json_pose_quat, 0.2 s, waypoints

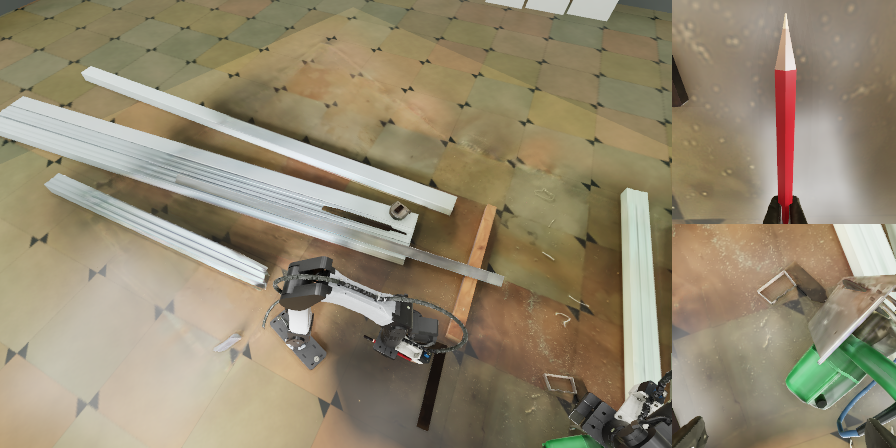R 279 -345 295, 46 -1 -89, 1 -100 2, 92. L 163 84 59, -1 2 -100, -95 -30 0, 6. Camera -164 -40 1095, 41 42 -81, 72 -70 0
{"right": {"position": [0.279, -0.345, 0.295], "rotation": [0.007, 0.972, 0.007, 0.236], "gripper": 0.092}, "left": {"position": [0.163, 0.084, 0.059], "rotation": [0.005, -0.806, 0.592, 0.007], "gripper": 0.006}}

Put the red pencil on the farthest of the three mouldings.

{"right": {"gripper": 0.093}, "left": {"position": [0.174, 0.100, 0.072], "rotation": [0.003, -0.808, 0.589, 0.010], "gripper": 0.000}}
